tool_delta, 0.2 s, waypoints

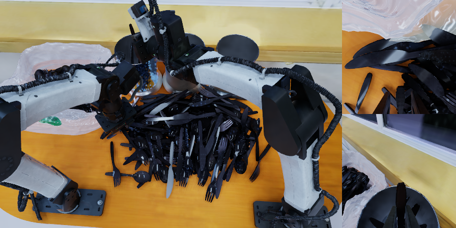R -112 506 541, -64 32 70, 74 0 67, 11. L -167 675 328, 0 100 0, 79 0 61, 26. Camera 711, -2 87 49, 100 2 0

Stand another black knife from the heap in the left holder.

R473498513500496500499 L500501506500499501501
